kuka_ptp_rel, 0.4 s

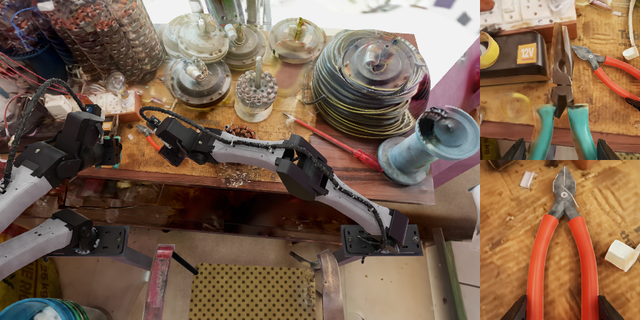R joints 67 154 130 -25 8 8, 283 202 19, 39 55 -74, 83 -56 1, 54. L joints -26 52 39 -46 -14 -22, 226 336 133, 56 0 -83, 0 -100 0, 57. Camera -149 -19 909, 40 0 -92, 0 -100 -1

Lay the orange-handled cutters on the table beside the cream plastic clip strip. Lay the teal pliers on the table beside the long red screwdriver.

R: PTP_REL {A1 0.02, A2 -0.05, A3 0.07, A4 0.04, A5 0.02, A6 0.02}
R: GRIP(12.9)
L: GRIP(16.9)
